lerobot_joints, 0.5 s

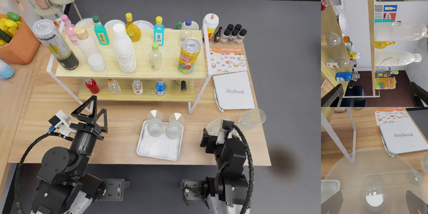R joints -5 22 21 -34 0 1, 218 -251 147, 81 -8 -58, -10 -99 -1, 90. L joints -22 25 35 -11 -10 -90, 242 162 344, 98 -22 -1, 1 0 100, 93. Camera 46 -16 828, 38 -1 -93, 1 -100 2
{"right_j1.pos": -5.1, "right_j2.pos": 22.0, "right_j3.pos": 21.1, "right_j4.pos": -34.2, "right_j5.pos": 0.2, "right_j6.pos": 0.5, "right_grip.pos": 97, "left_j1.pos": -22.5, "left_j2.pos": 24.8, "left_j3.pos": 35.3, "left_j4.pos": -11.1, "left_j5.pos": -10.1, "left_j6.pos": -90.1, "left_grip.pos": 100}

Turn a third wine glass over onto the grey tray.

{"right_j1.pos": -5.9, "right_j2.pos": 20.9, "right_j3.pos": 17.9, "right_j4.pos": -29.4, "right_j5.pos": -0.8, "right_j6.pos": -0.2, "right_grip.pos": 97, "left_j1.pos": -22.5, "left_j2.pos": 24.8, "left_j3.pos": 35.3, "left_j4.pos": -11.1, "left_j5.pos": -10.1, "left_j6.pos": -90.1, "left_grip.pos": 100}
